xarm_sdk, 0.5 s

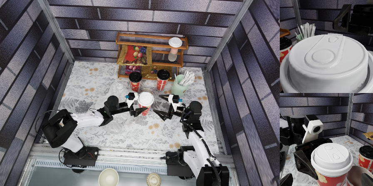R 226 -130 280, 33 95 -1, 95 -33 -1, 94. L 255 -47 225, 35 -94 -6, -94 -35 2, 78. Camera -161 -34 1002, 53 1 -85, 6 -100 2
right.set_servo_cartesian([225.7, -130.1, 280.3, -114.3, -89.2, 5.2])
right.set_gripper_position(841)
left.set_servo_cartesian([255.3, -47.1, 224.9, 161.4, -86.5, -51.1])
left.set_gripper_position(702)

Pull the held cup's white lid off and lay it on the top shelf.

right.set_servo_cartesian([232.9, -119.8, 278.4, -106.4, -89.0, -3.9])
right.set_gripper_position(850)
left.set_servo_cartesian([252.9, -44.5, 233.6, 166.7, -87.7, -56.6])
left.set_gripper_position(682)
